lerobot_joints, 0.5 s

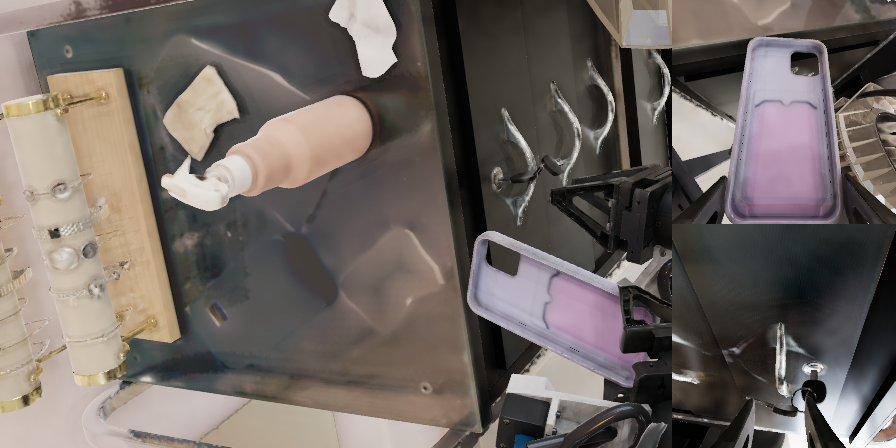R joints 54 125 49 67 -5 -88, 300 205 759, 50 85 -16, 12 12 99, 33. L joints -50 77 80 -94 -38 -105, 208 146 927, 47 42 -78, 78 -60 15, 78. Camera 421 -149 1543, -6 62 -79, -45 -72 -53
{"right_j1.pos": 54.0, "right_j2.pos": 124.9, "right_j3.pos": 48.8, "right_j4.pos": 66.5, "right_j5.pos": -5.4, "right_j6.pos": -88.5, "right_grip.pos": 36, "left_j1.pos": -49.7, "left_j2.pos": 77.4, "left_j3.pos": 79.7, "left_j4.pos": -93.7, "left_j5.pos": -38.3, "left_j6.pos": -105.3, "left_grip.pos": 85}

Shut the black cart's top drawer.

{"right_j1.pos": 54.8, "right_j2.pos": 128.2, "right_j3.pos": 53.5, "right_j4.pos": 65.5, "right_j5.pos": -3.2, "right_j6.pos": -90.6, "right_grip.pos": 37, "left_j1.pos": -49.5, "left_j2.pos": 77.2, "left_j3.pos": 83.7, "left_j4.pos": -93.4, "left_j5.pos": -42.6, "left_j6.pos": -105.6, "left_grip.pos": 73}
